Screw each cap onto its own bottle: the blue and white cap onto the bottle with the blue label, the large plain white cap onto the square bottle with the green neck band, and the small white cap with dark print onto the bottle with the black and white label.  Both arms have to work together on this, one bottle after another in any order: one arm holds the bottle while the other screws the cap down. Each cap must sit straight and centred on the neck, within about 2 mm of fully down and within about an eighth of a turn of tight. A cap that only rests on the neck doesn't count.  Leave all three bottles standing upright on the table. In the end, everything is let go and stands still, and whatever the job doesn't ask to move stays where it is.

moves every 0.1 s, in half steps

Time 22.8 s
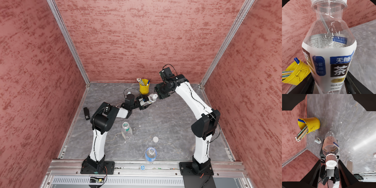C551 R530664380467588534539545420040 L521693390586519548536545418060

R525430464 L476498504493494490490
R520452466513458485500 L458500499485492481490
R514476471528416466500 L438504496476490474490
R508494475541382451500 L427502493470490468490
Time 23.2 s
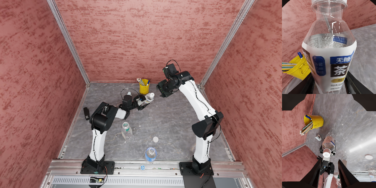C551 R533656378466588534557548434040 L515694391584516552544536418060

R505496482548364446500 L429492491469492464490
R501494486554356444500 L433486489471494462490
R501492490554358446500 L439486486473496464490
R499492490541392459500 L459488487480498471490
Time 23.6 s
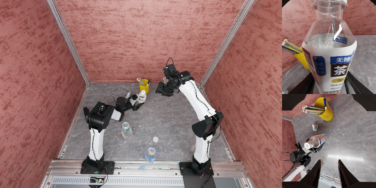C551 R533657377467588533593537496040 L504693392583510555553517417060

R499490490537404463500 L465494486482500475490
R499490492534414467500 L471500484484500477490
R499490492532420472500 L467510484482500479490
R499490492528430476500 L467516488483500483490
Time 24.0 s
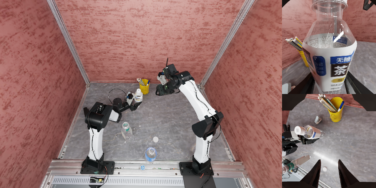C551 R533657377467588533590519539040 L499691391583504556556507417060

R499490492521448482500 L477520490485500487490
R499492488515460489540 L487532489487502493490
R499494484512468495540 L493542488488502497490
R499494480510472497532 L495552488488502499490
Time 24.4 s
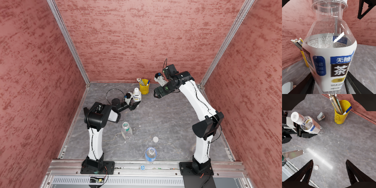C551 R534657376467589533581509557082 L498689391583501556556504417060

R496492478510474501512 L495560488488502501490
R493490482510476503506 L495560490488502501490
R493490486506482506500 L495554488488502501490
R491490493504488506500 L493544490490502501490
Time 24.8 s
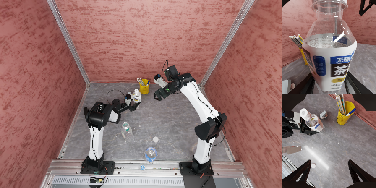C551 R534657375465588533576506565090 L498692391583501556556503417060

R494492494502494506500 L493538490490500501490
R493492492500496506500 L493538490490500501490
R493494490500496506500 L493540490488500501490
R495492492 L493542490488500501490
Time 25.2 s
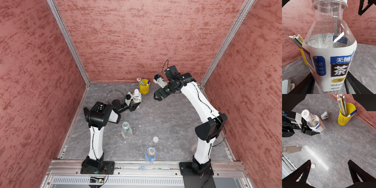C551 R533657374463587532574507567090 L498693390583501556556503417060

R498494494 L493538492490500501490
R498496498 L496524496494500500490
L498508498
L500504498
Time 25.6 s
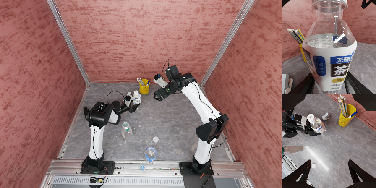C551 R533656374461586533574508567090 L497697390583503556556500417060

L500504498
L500504498
L500504500
L500504500
L500504500
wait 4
R499506486504486500500 L500504500498500500532
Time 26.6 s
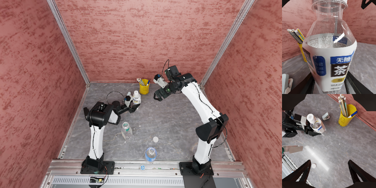C551 R533656374461586532574508567090 L497697390583503556556500417060

R498510470510472501500 L500504500498500500532
R498516448515460509500 L487494491498500500527
R491508436521454519500 L475482482
R487504437522456524500 L454466469
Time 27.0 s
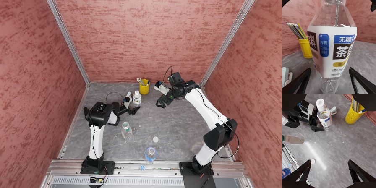C551 R535662364455585527562508578090 L494701387583507556556496417090

R480502443522458528500 L443440462506500500500
R476504452520464529500 L443418462512502497500
R478512445518466531500 L462424471514504497464
R479514437516466533500 L480446479512506499464
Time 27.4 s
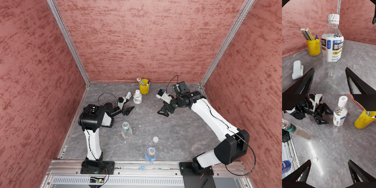C551 R535666353441577524548509587090 L484694383582506557558497418065

R480508443514470531500 L495466484508506499482
R480506441514470533500 L495470486508504499500
R479510437515470535500 L491464489508502499500
R483514437512472533500 L489460491510500499500
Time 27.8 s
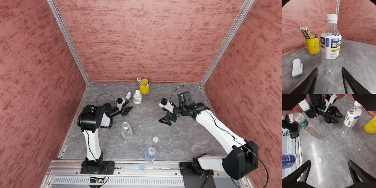C551 R535671341428567519535511593090 L483695381583507556556495417055

R483512435513472535500 L489456493510500499500
R481510433515472537500 L489458493510500499500
R483512435513472535500 L491462493510500499500
R485512431511472535500 L489464491508500499500
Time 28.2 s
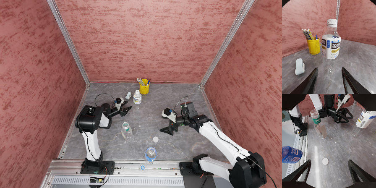C551 R534676330417554513523512597090 L481693380582506556557495418055

R487510431511472537500 L489464491508500499500
R489512431511474535500 L487464491508500499500
R491510428511472535500 L487464493508498499500
R491510426511472535500 L488470495506498500500
